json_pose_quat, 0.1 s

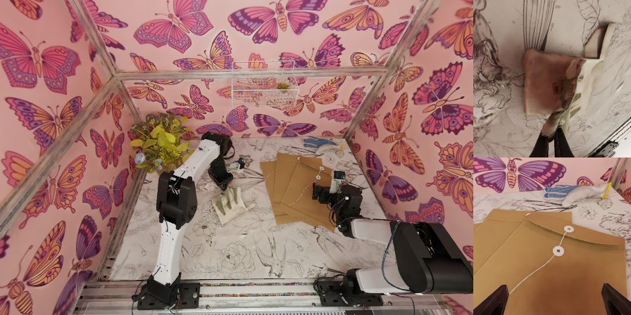R 377 -319 76, 90 -6 -43, -8 -100 -4, 95. L 366 128 95, -22 -12 -97, -79 -56 25, 8. Camera -51 66 800, 64 0 -77, -1 -100 -1
{"right": {"position": [0.377, -0.319, 0.076], "rotation": [0.007, 0.843, -0.043, 0.536], "gripper": 0.095}, "left": {"position": [0.366, 0.128, 0.095], "rotation": [0.103, 0.879, -0.460, -0.069], "gripper": 0.008}}

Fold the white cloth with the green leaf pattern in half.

{"left": {"position": [0.382, 0.133, 0.071], "rotation": [0.135, 0.868, -0.472, -0.080], "gripper": 0.000}}
